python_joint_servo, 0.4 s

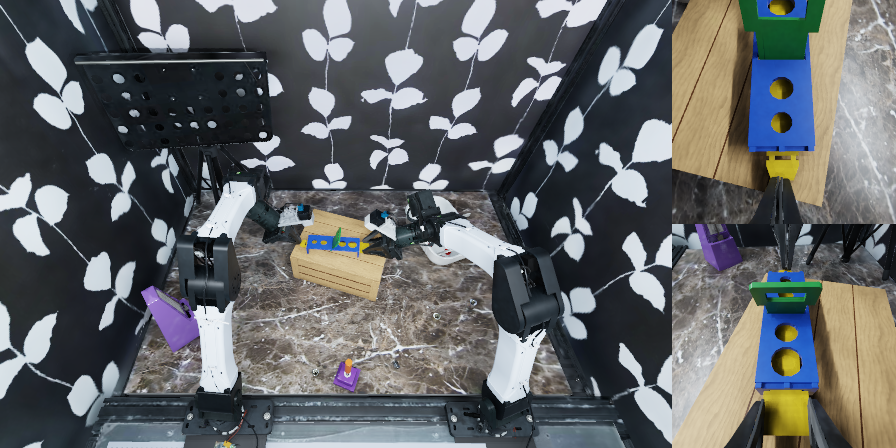R joints 19 111 83 -28 -52 -51, 389 -27 149, 6 86 -51, 100 -7 0, 33. L joints -5 123 114 -81 38 90, 406 171 149, -6 -61 -79, -100 7 3, 0. Camera -120 63 871, 63 0 -78, 1 -100 1
right.servo_j([0.327, 1.936, 1.449, -0.491, -0.914, -0.888])
right.gripper.move(0.033)
left.servo_j([-0.084, 2.150, 1.987, -1.418, 0.661, 1.570])
left.gripper.move(0.000)

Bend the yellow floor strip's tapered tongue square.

right.gripper.move(0.022)
left.servo_j([-0.093, 2.131, 1.866, -1.298, 0.651, 1.558])
